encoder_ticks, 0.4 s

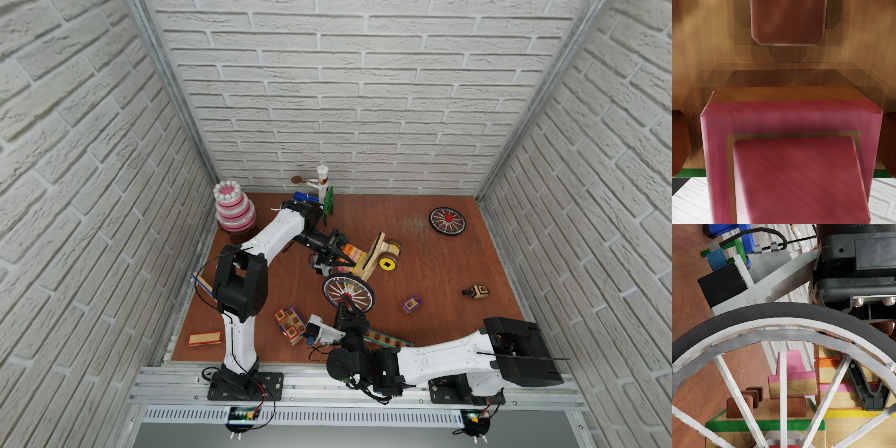R joints 91 92 48 17 79 -44, 166 39 199, 98 18 -11, 16 -30 94, 28. L joints -22 114 97 -80 79 -97, 278 14 232, -40 -90 -19, 90 -35 -25, 31. Camera -115 67 889, 62 0 -79, 1 -100 1
3078,3094,2593,2239,2942,1546,28,1793,3341,3147,1142,2942,942,31

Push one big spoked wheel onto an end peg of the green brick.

3078,3103,2593,2231,2947,1551,0,1793,3341,3147,1142,2942,942,0
